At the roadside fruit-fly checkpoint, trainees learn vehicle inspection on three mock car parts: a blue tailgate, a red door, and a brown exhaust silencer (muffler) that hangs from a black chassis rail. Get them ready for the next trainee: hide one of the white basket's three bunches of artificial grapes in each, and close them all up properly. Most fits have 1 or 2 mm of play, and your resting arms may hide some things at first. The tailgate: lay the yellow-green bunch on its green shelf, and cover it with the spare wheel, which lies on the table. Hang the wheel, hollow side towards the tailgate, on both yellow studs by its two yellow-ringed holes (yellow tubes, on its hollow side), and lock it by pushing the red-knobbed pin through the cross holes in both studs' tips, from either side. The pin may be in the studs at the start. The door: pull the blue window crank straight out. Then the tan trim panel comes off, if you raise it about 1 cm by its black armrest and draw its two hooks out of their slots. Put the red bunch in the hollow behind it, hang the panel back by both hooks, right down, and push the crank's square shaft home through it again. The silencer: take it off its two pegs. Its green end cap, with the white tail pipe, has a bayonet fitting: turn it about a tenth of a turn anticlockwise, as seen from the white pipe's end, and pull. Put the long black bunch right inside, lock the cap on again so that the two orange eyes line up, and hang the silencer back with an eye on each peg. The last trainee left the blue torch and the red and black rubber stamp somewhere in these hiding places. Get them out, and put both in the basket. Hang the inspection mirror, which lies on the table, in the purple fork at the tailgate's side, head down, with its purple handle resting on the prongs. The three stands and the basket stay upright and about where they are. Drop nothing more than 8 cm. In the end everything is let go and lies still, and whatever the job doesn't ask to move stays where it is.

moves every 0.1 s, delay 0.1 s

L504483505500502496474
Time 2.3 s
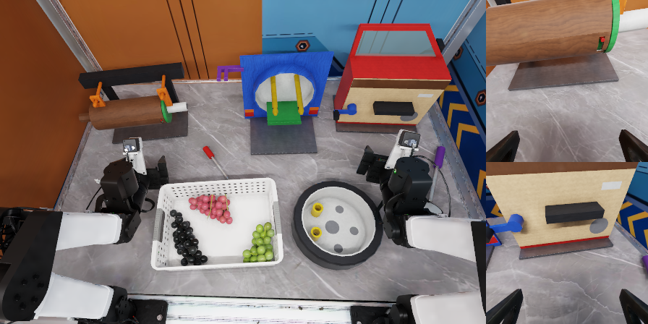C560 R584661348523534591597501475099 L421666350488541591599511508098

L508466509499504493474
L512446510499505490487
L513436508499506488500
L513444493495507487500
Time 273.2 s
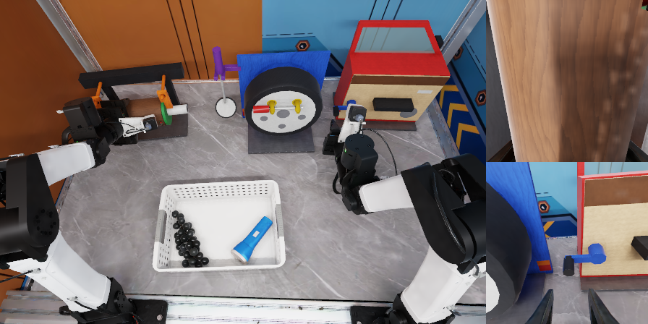C560 R556657371506519598600506493036 L408656383509549587506587450083

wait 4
L499499496
L498498493500499500490
L499498494
L499498497
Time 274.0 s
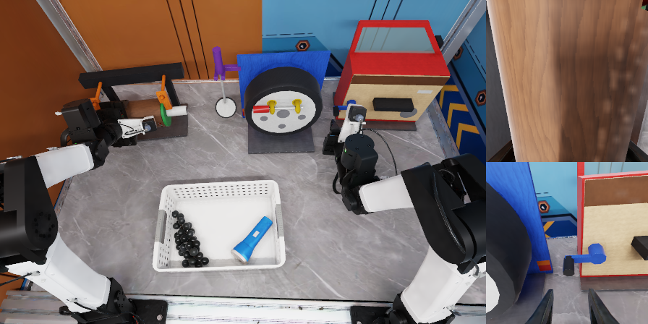C560 R556657371506519598600506493036 L407656382509549587506586450083

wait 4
L499499497
L500499495
L500499495
L499499498
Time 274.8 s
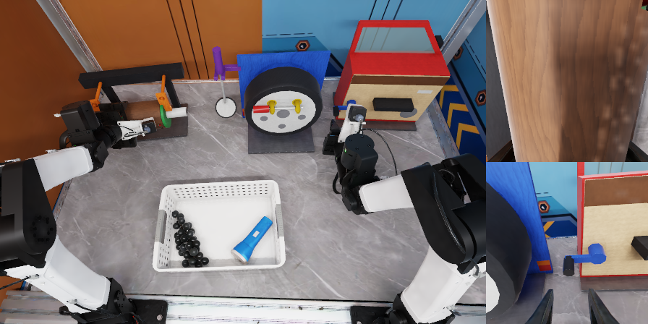C560 R556657371506519598600506493036 L407656380509550586506586450083

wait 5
L499499498
L499499496
L499499496
L499499498
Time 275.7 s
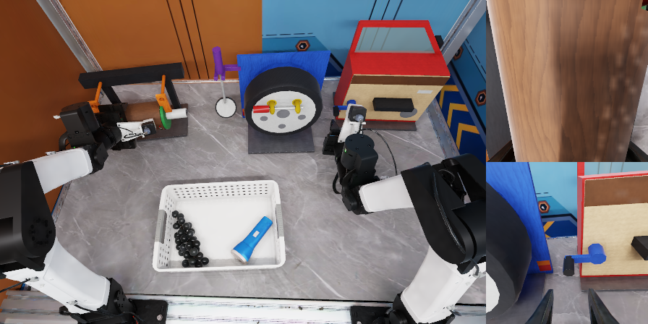C560 R556657371506519598600506493036 L408656379509550586506586450083

hold
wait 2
L499500498500499501490
L499500495
L499500496
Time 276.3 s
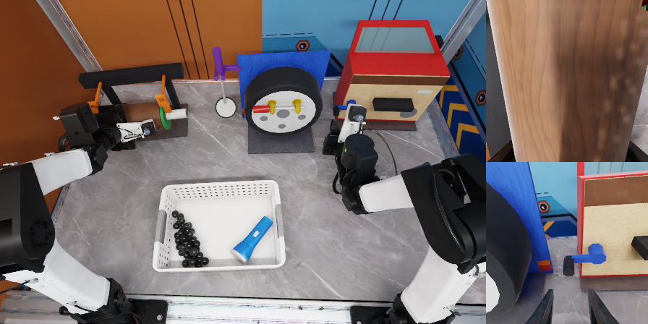C560 R556657371506519598600506493036 L408656378509549587507587450083

L499501497
L499503499
L499503500
L499503500
L499503500
L499503500
L499503499
L499503499
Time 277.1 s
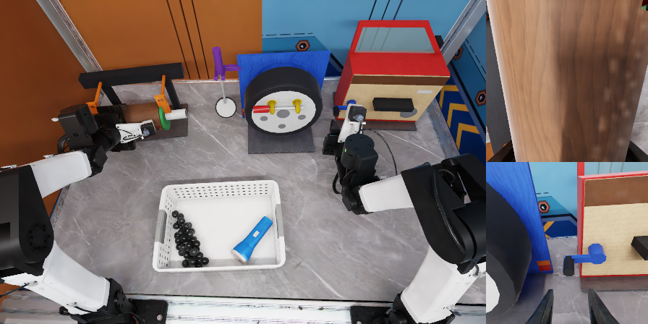C560 R556657371506519598600506493036 L407655378508549587507587451083

L500503500
L500503499
L500503499
L500502500
L501502500
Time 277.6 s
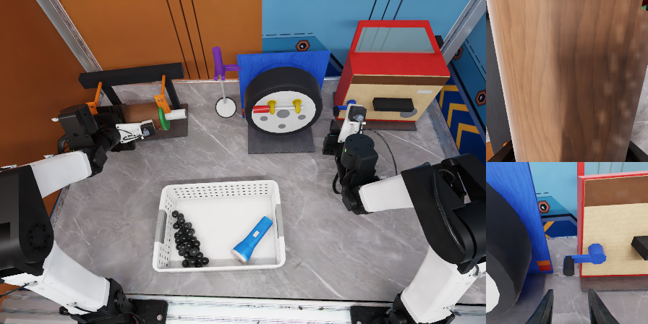C560 R556657371506519598600506493036 L407655377507549587506587451083

L501502500
L501502500
L501502500
L501502500
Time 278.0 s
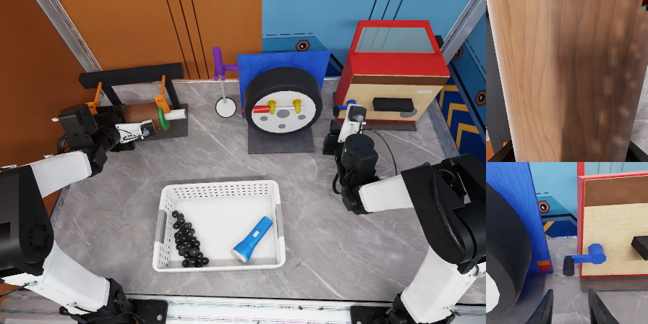C560 R556657371506519598600506493036 L407656377507549587506587450083

L501502500
L501502500
L502502500
L501502500
L501502500
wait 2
L502502497
L503503495
L504503493
L504503491
L502499494
L501494497
L501490499504501500490
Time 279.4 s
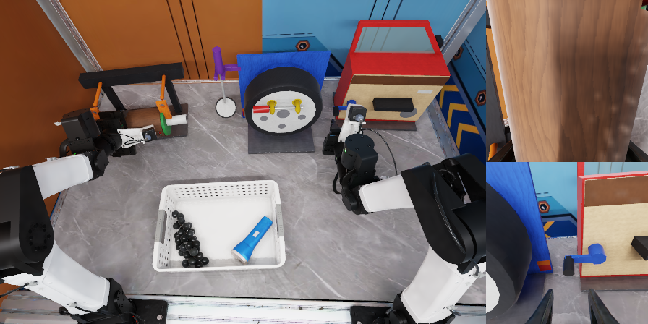C560 R556657371506519598600506493036 L407659375507552585507585448083

L501490500504501500490
L501490500504501500490
L502490500503501500490
L501492500
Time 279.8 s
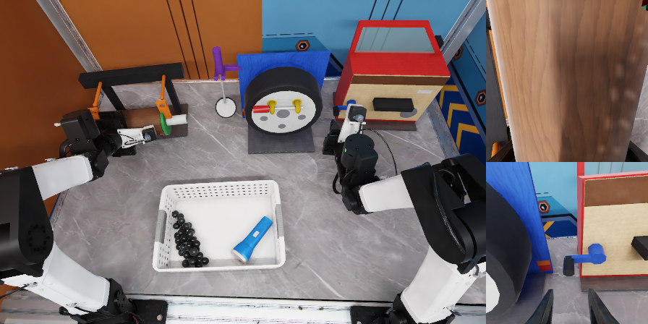C560 R556657371506519598600506493036 L407658375507550586507586449083

L501496500
hold
L500503499
L500503499
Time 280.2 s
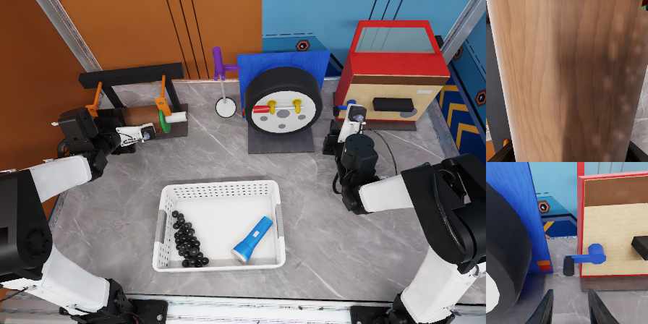C560 R556657371506519598600506493036 L408656375508548587506587451083

L500503500
L500503500
L499502500
L499502500
L500502500
L500502500
L500502500
L500502500
L500502500
L500502500
L500502500
hold
L500502500
hold
L500502500
hold
R505486485498498499519 L503501487
R511471470496495499519 L507499473500501499490
R510466457493491498510 L520491465501507496490
R505474453490487496500 L531476467504512492490
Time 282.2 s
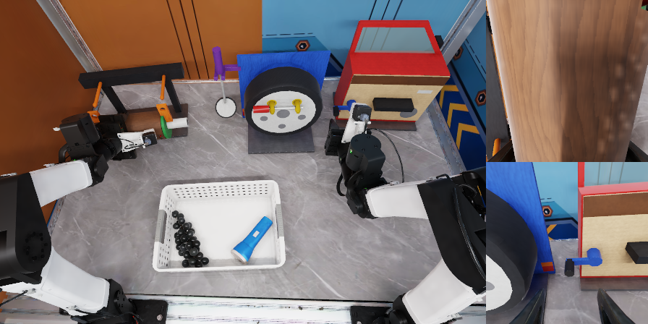C560 R557645364502515599600508497055 L410659368509552585507585447083

R483497460483478492500 L544463474506519487490
R462517465477470489500 L553464474505523483490
R444524471475463488500 L559467479502526481490
R436519475476460488500 L563470484500528479490
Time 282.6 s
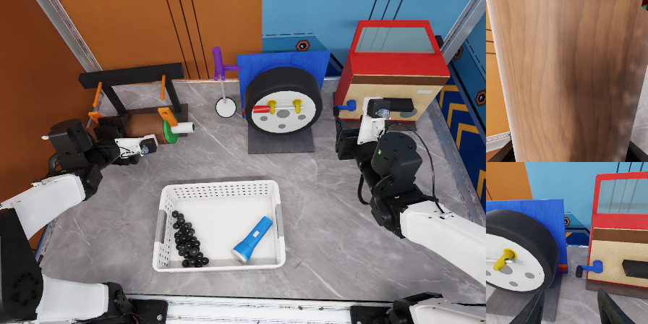C560 R553636355485521597599504515055 L419648363526544586508588453083

R430506471480457490500 L564467492499530479490
R430498465483456492500 L562456500500530479490
R431491459486457494500 L543461503501522485490
R432485456489457495500 L526478500499514490490
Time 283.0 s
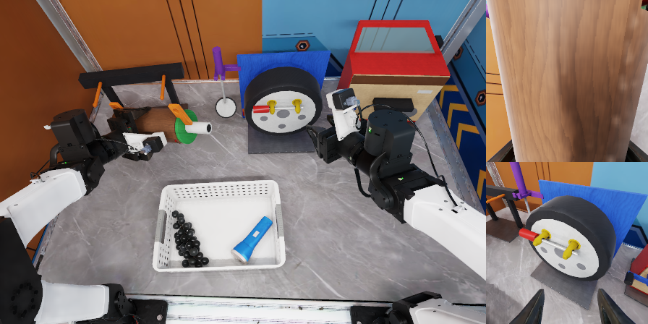C560 R532632350451535580585500552055 L436638361555535576510587452083

R430483459493460496500 L512497495496507493490
R430484465495463496500 L507505495495504495490
R427495478498470496500 L504504497496502496490
R426503489500476496500 L504504497496502497490
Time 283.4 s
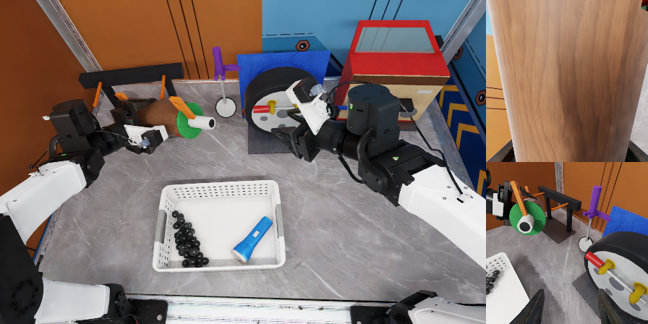C560 R509619341425535556559498581055 L440634362562531572511587453083

R426507495503482498500 L503504498497501498490
R426505499506486499500 L502503499497501499490
R452503502505492500500
R476501506504498500500
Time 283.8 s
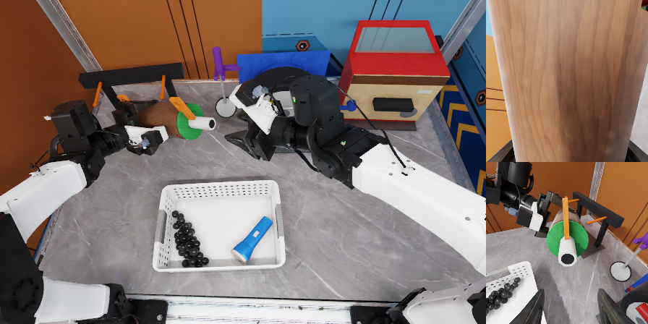C560 R481619338414534538538494592055 L441636361564532570513585449083

R496502507 L500497501
R501503509 L500496501
R501504508 L500496501
R501505507 L500496501
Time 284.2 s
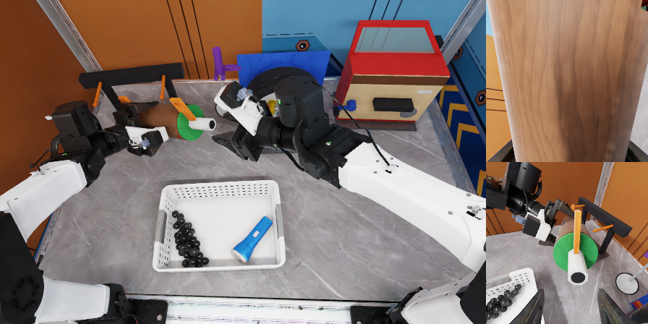C560 R480618338414533538538492592055 L441636361564533570513585449083

R500505506 L500497501
R501506505 L500498501
R501506504
R501503502
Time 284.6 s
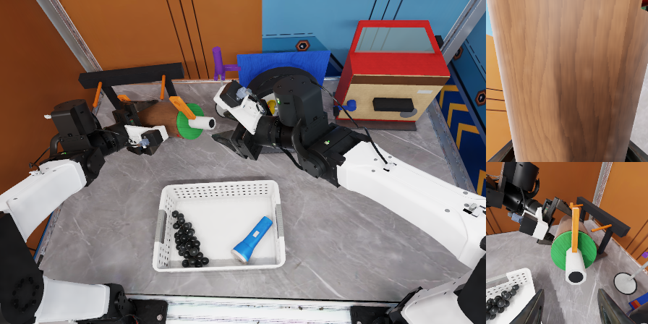C560 R480619339415534539539492592055 L441635361564532570513585449083

hold
hold
hold
hold
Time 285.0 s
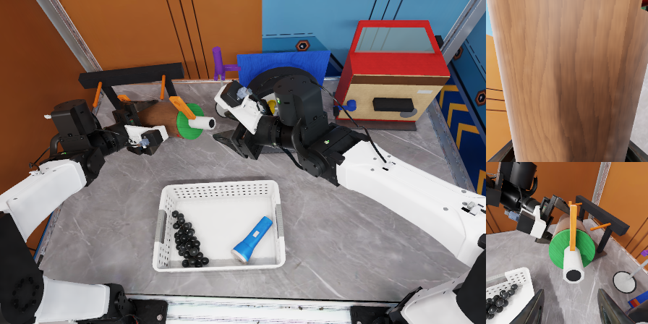C560 R480619340415534540539492592055 L441635361564532570513585449083

hold
hold
hold
hold
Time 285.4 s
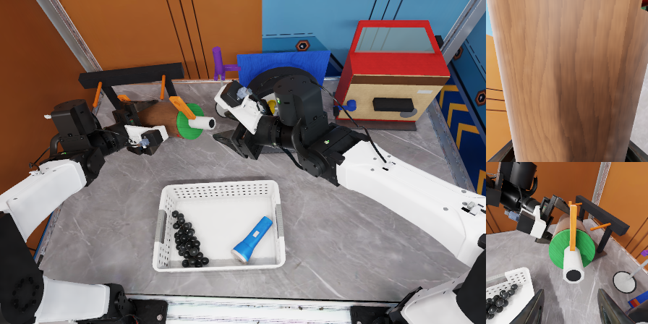C560 R480619340415534540539492592055 L441635361564532570513585449083

hold
R490505504
R481509509
R474512512
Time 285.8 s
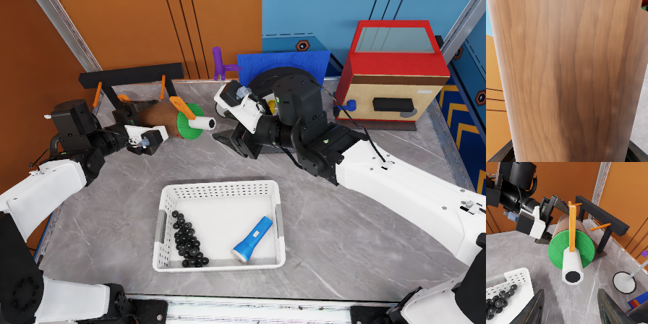C560 R479620342415534540540492591055 L441635361564532570512585449083

R472513512
R471509509
R472505509
R481501506
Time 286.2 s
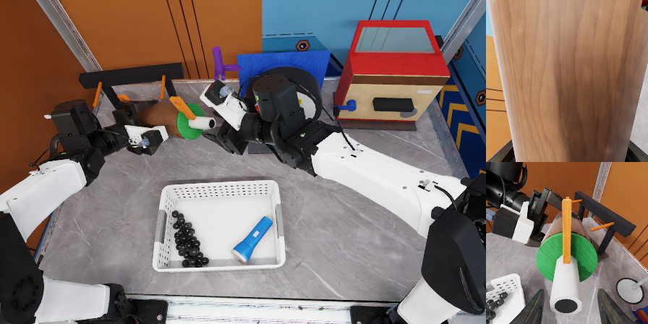C560 R471625347415535540539491592055 L441635361564532570512585449083

R489499502
R495498498
R495497498
R496498497
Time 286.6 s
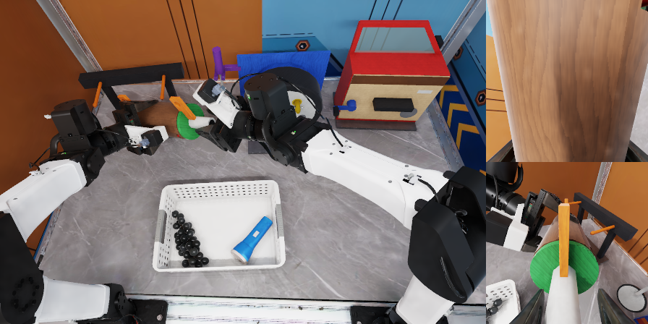C560 R469625348415535540540491591055 L441635361564532570512585449083

R496498497
R496499497
R497500498
R499500499500499500460
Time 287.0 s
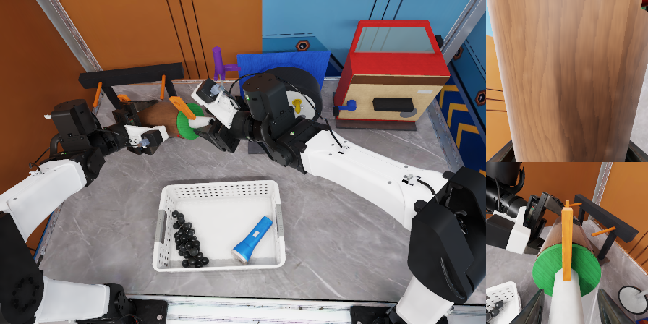C560 R468624347415534540539492592055 L441635361564532570512585449083

R500500500500499500460
R500501500500500500464
R501501501500500500475
R501501501500500500475
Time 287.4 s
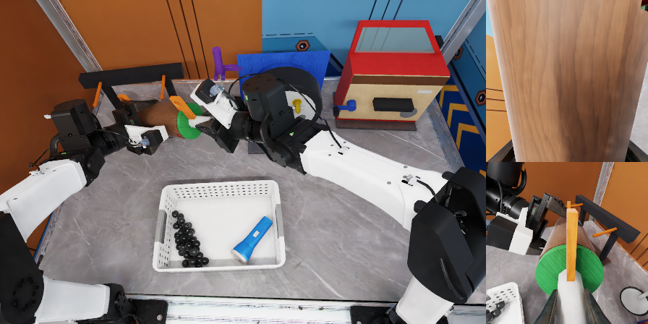C560 R468624347415534539539492592026 L441635361564532570512585450083

R501501501500500500475
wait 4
R500500500508497496490
R499499499516494493490
R500499499523491490490
R500500500527490488490
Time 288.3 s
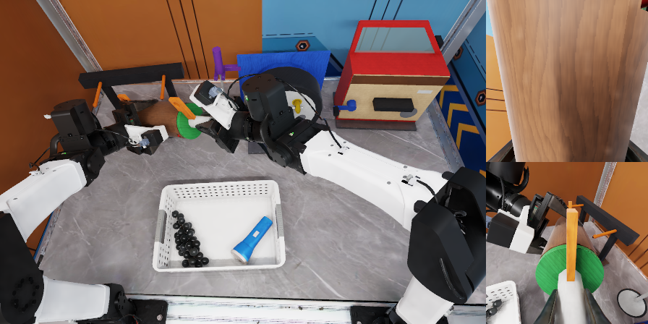C560 R468624347415534539535483592026 L441635361564532570512586450083

R501500500529489487490
R501500500530489487490
R501500500530489487490
R501500500530489487490
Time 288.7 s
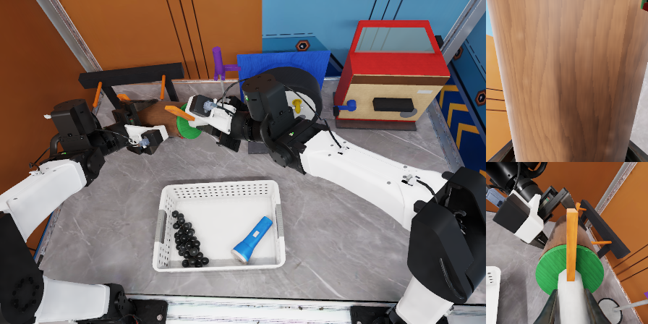C560 R468624347414534539523456587026 L441635361564532570512586450083

R501500500523492490490
R501500500515494493490
R501501500509497496490
R501501500506498497490
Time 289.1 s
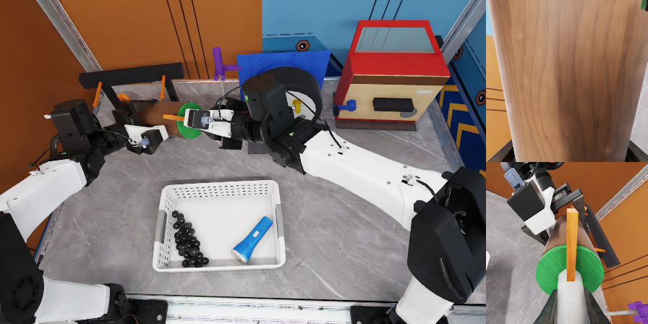C560 R468624347414534539514442580026 L441635361564532570512586450083

R501500499504499498490
R501500500503499498490
hold
hold
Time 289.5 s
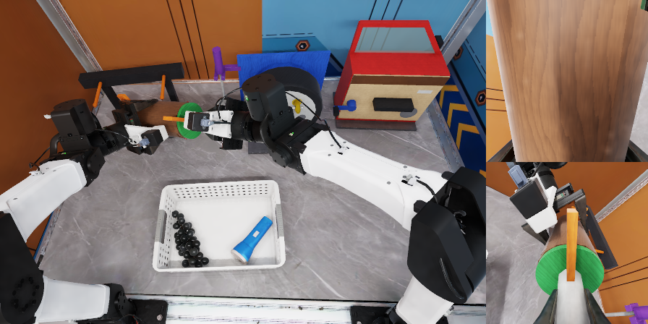C560 R468624347414534539512439578027 L441635361564532570512586450083

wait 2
R503499499
R506498499
R508497498
R507497497
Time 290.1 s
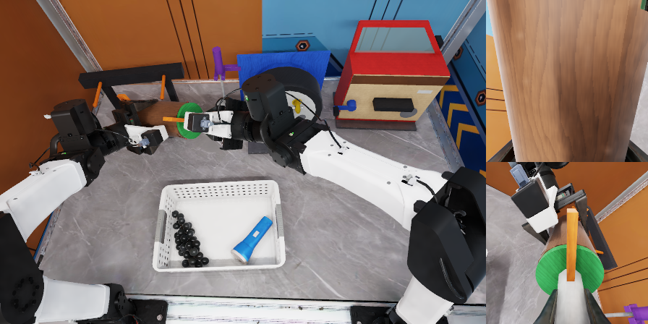C560 R468624347414534539511438578027 L441635361564532570512586450083

R509496495499501500490
R512495494
R512495494
R514493494
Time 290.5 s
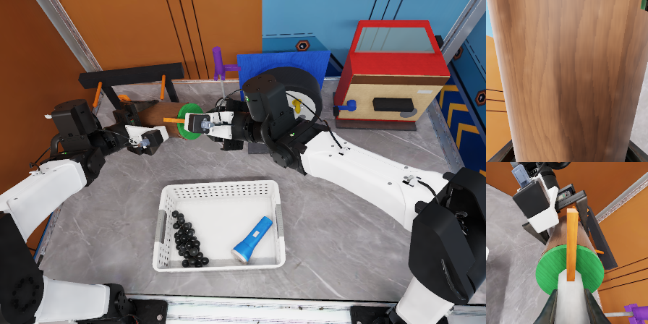C560 R468624346414534539511438578027 L442635361565532569512585449083

R515493494 L498499501
R515493495 L498500501
R515493495498501500490 L497500501
R515493495 L496500502
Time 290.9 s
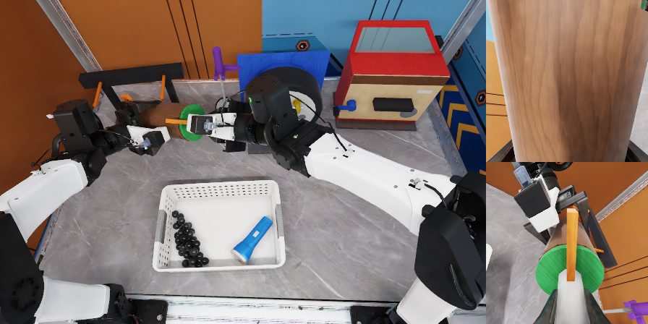C560 R469624345414534539511439578027 L443635360566532568511585449083

R515494495 L496500502
R514494496 L495500502
R513494497 L494501503500497501490
R513494497 L494501503500497501490
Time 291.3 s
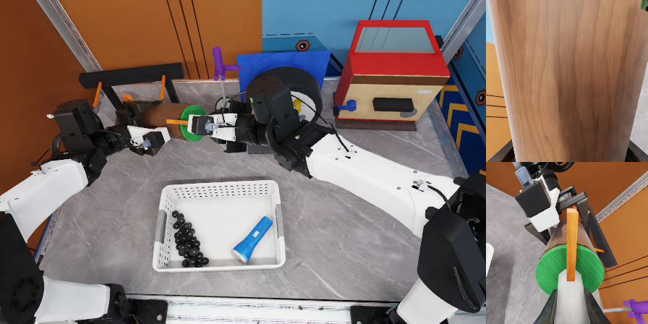C560 R470623345414534539511439578027 L443635360567531567511585449083

R513494497 L494501503500497501490
R513494497 L494501503500497501490
R510495498 L495500502
R505497498
R498497498 L505499499
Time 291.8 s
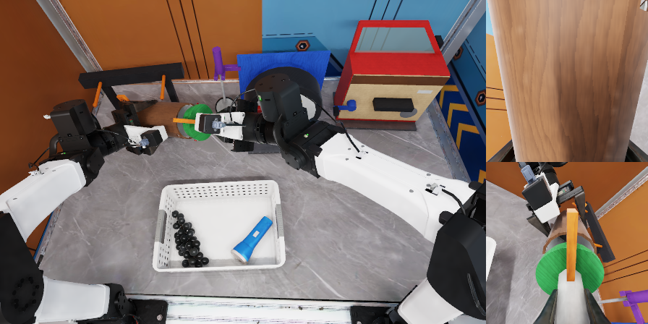C560 R474623345416536540512440579027 L440635361563533570512585449083

R495495497 L508499498501503499490
R494492498501499503490 L507499498
R495492499501499503490 L506499498
R496492500501499503490 L505499498
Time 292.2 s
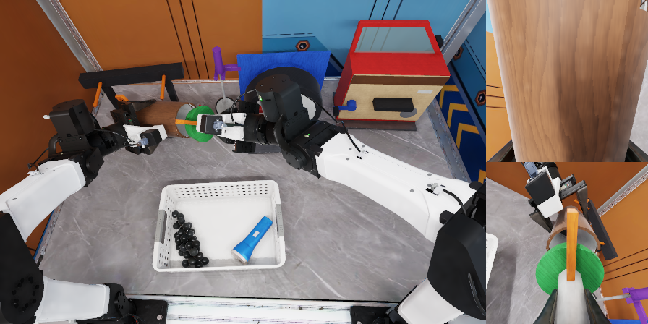C560 R475624345416537540511440580027 L440635362563532571513586450083

R497492500501500503490 L505500498
R497493500501500503490 L504500498
R498494500 L503501498
R498496500 L502501498
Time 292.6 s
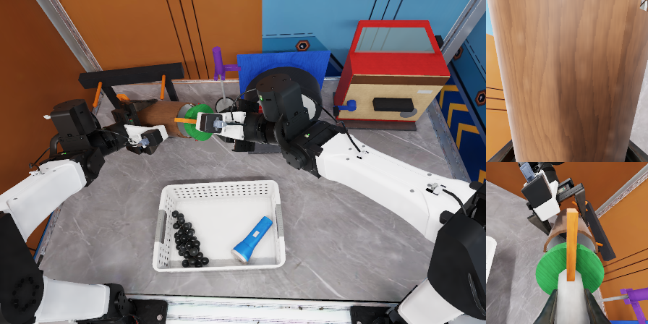C560 R474623345415535540513440579027 L441635361564532570512586450083

R499498499
hold
hold
R508496495
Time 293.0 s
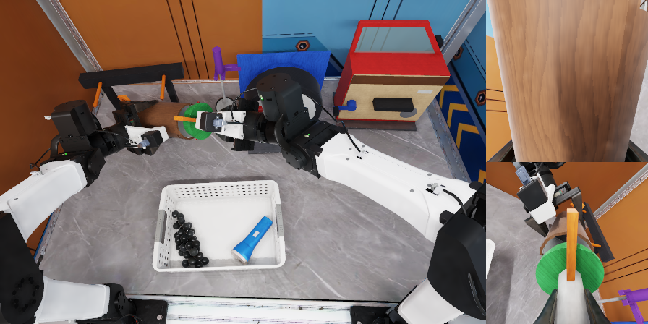C560 R474622345415534540513440579027 L441635361564532570512586450083

R518492491
R525491489499500500490
R527493488
R521501495497501499490
R514511499496501497490
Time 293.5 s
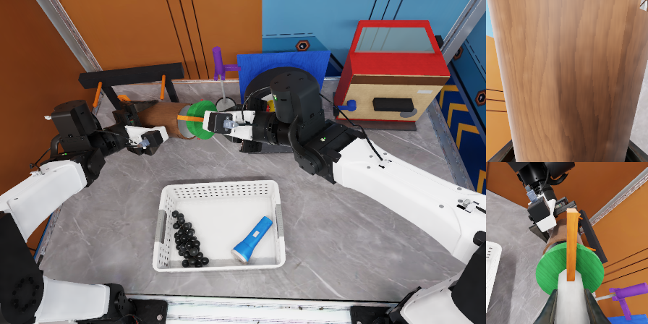C560 R480614340413529540515438577026 L441635361564532570512586450083

R508518501495501496490
R506519502495501496490
R506518503495501496490
R506517503496501496490
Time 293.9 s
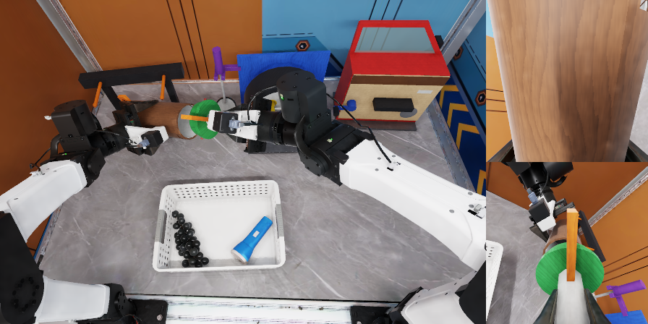C560 R480615340413530539514439578026 L441635361564532570512586450083

R505515503496501496490
R503513502497501497490
R501509501
R500506501
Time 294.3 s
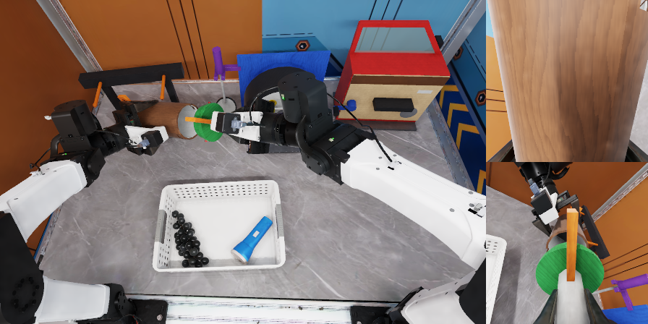C560 R482617340414533539513441580026 L441635361564532570512586450083

R499504502
R499503502
R499502502
R499502502
R499501502
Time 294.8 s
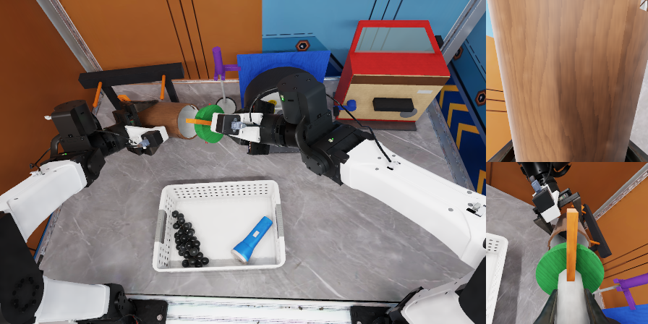C560 R482618340414534539513441580026 L441635361564532570512586450083

hold
hold
R500498501
R500497501
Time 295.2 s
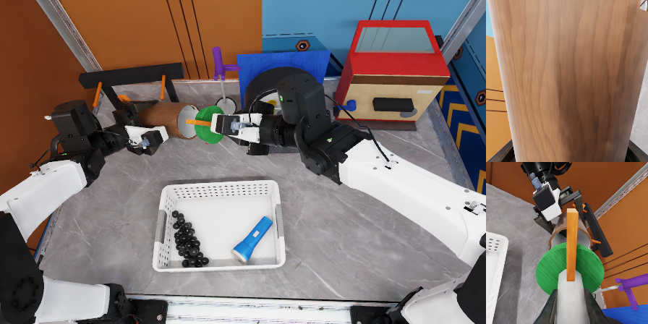C560 R482619340415535539513442580026 L441635361564532570512586450083

R500497501
R500498501
R500498501
R500498501
R500498501
R500498500
R515511503492506494490
R530524505484512487490
R545536502476518481490 L513499492491498500490
R553540497472521478490 L527498485483496501490
R559540486470522476490 L536499474476494502490
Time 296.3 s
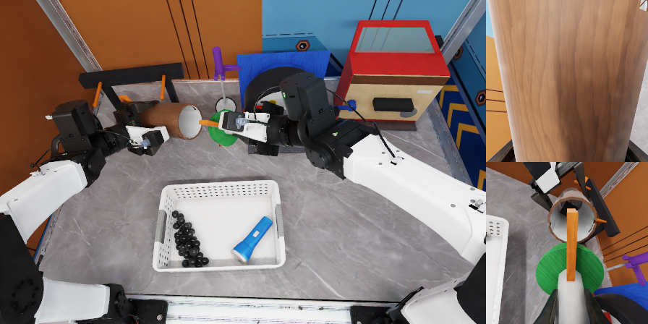C560 R491628343427553543516453587026 L445635359564535568512583445083

R564538477469522475490 L533499469473492504490
R569533468469522475490 L523504464471489508490
R573529462470522474490 L516510458469487511490
R575526454471521473490 L512519450467486515490
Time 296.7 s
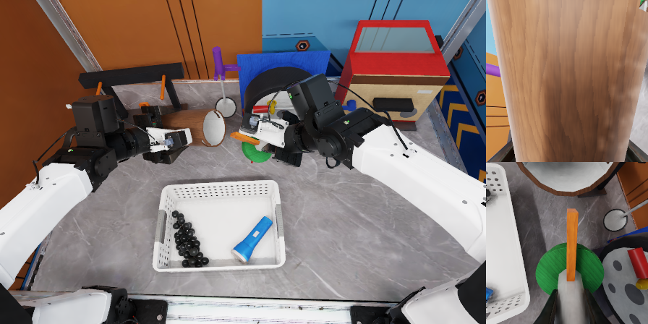C560 R507639339448577538525471593026 L458632349562550561510572431083

R576526449471520472490 L508525445466486519490
R574532445472519473490 L502529442468485524490
R573537444473518473490 L496530441470485529490
R569544441474516474490 L488527443476485534490
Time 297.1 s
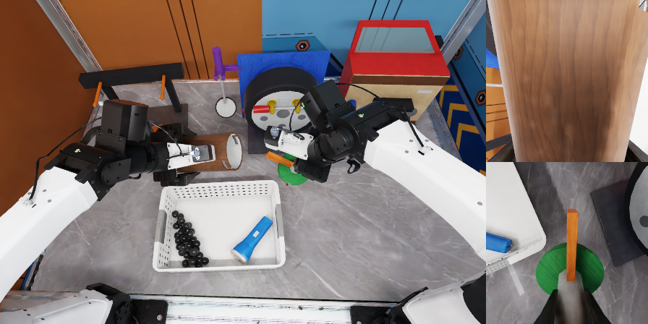C560 R528650328478595522539488591026 L467638329546577544504548412083

R566549439475514474490 L482523447481486538490
R547533452481510481490 L478519459489487539490
R529514467488506488490 L477519470495489540490
R516500480494504494490 L478519484501491538490
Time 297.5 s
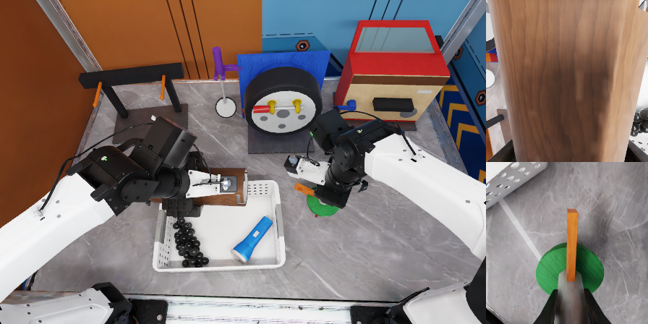C560 R542662317497600506546496589026 L469642315522591535495537407083

R511499484495503496490 L481516494506493535490
R510499484495503497490 L485512502509494533490
R510499484495502497490 L490508506511496532490
R509499484495502497490 L493504508511497531490
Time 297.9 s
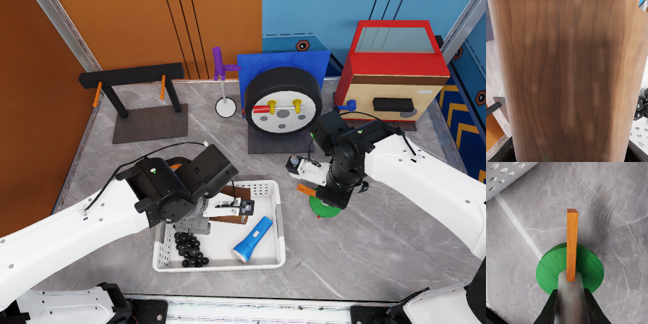C560 R543662316499600506547496588026 L470649311493592539485538409083

R508499486495501497490 L494501508511498531490
R505500490496501498490 L493497507511499531490
R503501494 L493495507511501531490
R501501498 L492494506510501532490
